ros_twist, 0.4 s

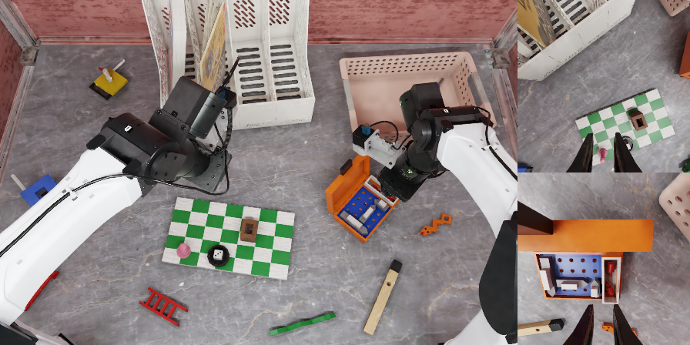R 342 -249 74, 5 11 -99, 75 -67 -4, 19. L 334 83 190, 39 -20 -90, -49 -87 -2, 20. Camera 12 -6 847, 42 1 -91, 2 -100 -1

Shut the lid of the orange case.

right_twist: {linear: {x: 0.001, y: 0.004, z: -0.003}, angular: {x: -0.01, y: 0.01, z: -0.01}}
right_gripper: {position: 0.018}
left_twist: {linear: {x: 0.000, y: 0.000, z: 0.000}, angular: {x: 0.00, y: 0.00, z: 0.00}}
left_gripper: {position: 0.022}
